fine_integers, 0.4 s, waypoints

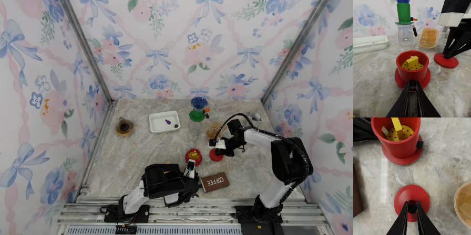R 302 -156 34, 0 48 -88, 100 0 0, 17. L 229 -5 30, 94 -27 -21, -27 -96 1, 13. Camera -120 83 879, 63 0 -78, 0 -100 1
30202,-15646,3408,-19430,-19380,-5012,1746,22939,-520,3049,22886,-3043,18488,1265

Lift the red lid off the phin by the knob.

30237,-15955,3385,-19459,-19593,-4998,3558,22956,-439,2750,23112,-3212,18440,0
